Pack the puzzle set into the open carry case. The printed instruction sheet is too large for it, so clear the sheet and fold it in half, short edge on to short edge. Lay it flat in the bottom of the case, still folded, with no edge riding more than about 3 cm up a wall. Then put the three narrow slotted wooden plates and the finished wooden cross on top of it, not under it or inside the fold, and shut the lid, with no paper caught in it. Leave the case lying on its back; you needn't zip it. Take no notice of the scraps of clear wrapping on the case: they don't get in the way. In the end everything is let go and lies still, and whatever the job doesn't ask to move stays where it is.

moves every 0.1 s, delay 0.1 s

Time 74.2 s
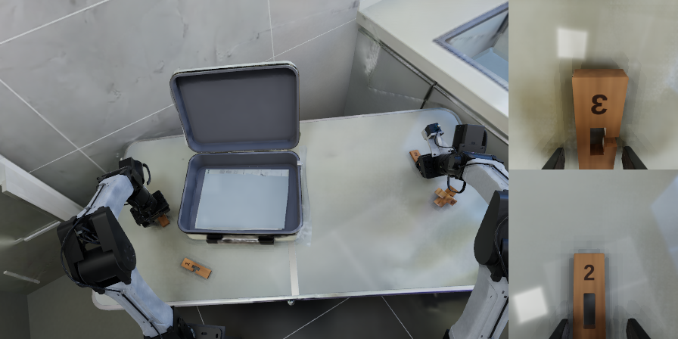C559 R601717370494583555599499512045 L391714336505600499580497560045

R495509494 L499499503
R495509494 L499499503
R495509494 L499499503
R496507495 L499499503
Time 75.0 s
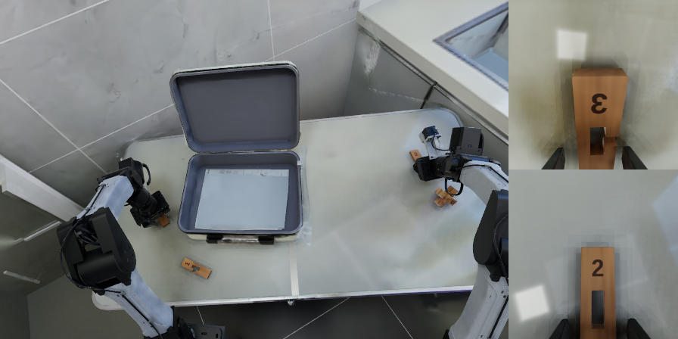C559 R600719369493584554599500513045 L391714336504600500580496559045

L499499503
L499499503
R500500499499500501468 L499499503501500500467
R500500499499500501468 L500499502501500500467
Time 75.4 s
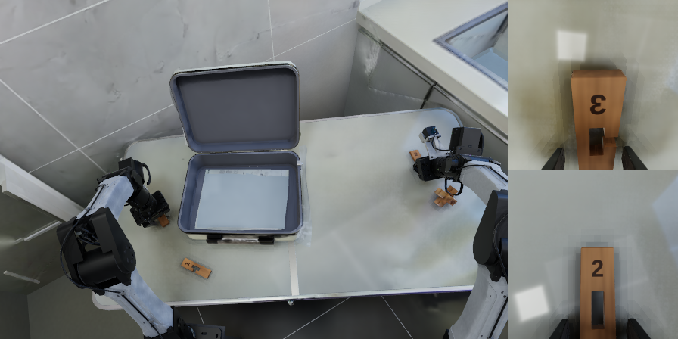C559 R600719369493584554599500513030 L391714337504600502581496559031

R500500499499500501482 L501499500500500500481
R500500499499500500489 L502499496498500499488
R499481495497500501489 L505480490495500498488
R498463491496501501489 L507461484493499497488
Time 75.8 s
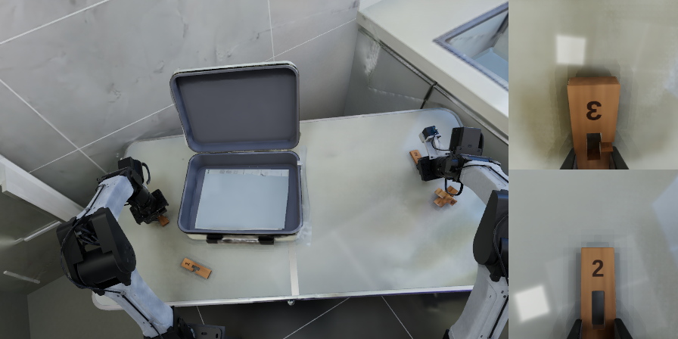C559 R600719369493584554599500513024 L391714337503600503581496559025

R482442488497502501490 L520439488493501497490
R466423488500503500490 L531424494495502498490
R449411489504504499490 L545421499496505499490
R440408491506504498490 L556426501495507499490
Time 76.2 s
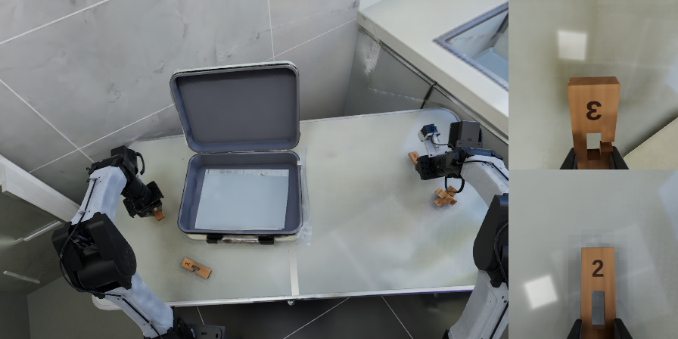C559 R594710365492588548599503511024 L394698339504600501582496557025

R436422488506506498490 L563445504495522499490
R437437484504508499490 L564461506495536499490
R435456481503510499490 L563490511497545500490
R432465481504511499490 L561513518498550501490
